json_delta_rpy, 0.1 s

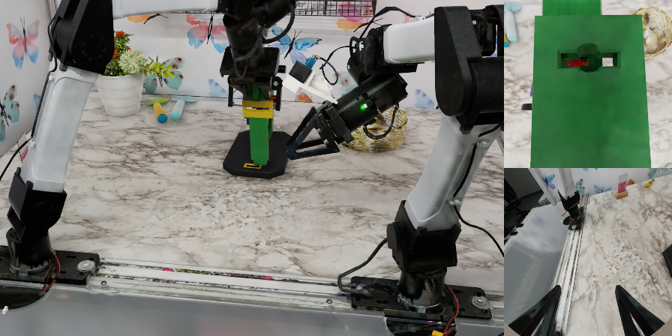R 151 -102 178, -22 80 -55, 96 7 -28, 74. L 359 -13 190, 49 -9 -86, -9 -99 4, 36. Camera -722 -154 617, 87 12 -48, 14 -99 0

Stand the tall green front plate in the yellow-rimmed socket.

{"left": {"rotation": {"roll": -0.1, "pitch": 0.2, "yaw": 0.0}, "grip": 0.27}}
